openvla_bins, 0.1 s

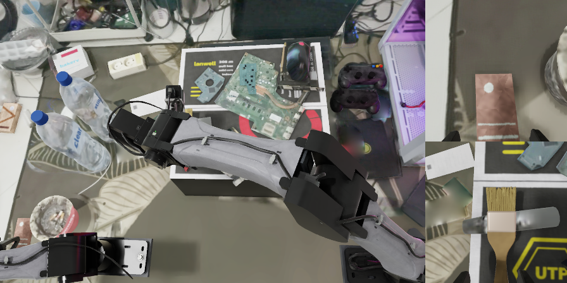R -73 -13 712, 5 -16 99, 100 -2 -6, 42. L -589 281 865, 16 -31 94, 99 -2 -17, 61. Camera 701, -10 -36 -93

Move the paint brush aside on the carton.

128 129 130 127 129 128 115 133 124 121 127 133 129 172
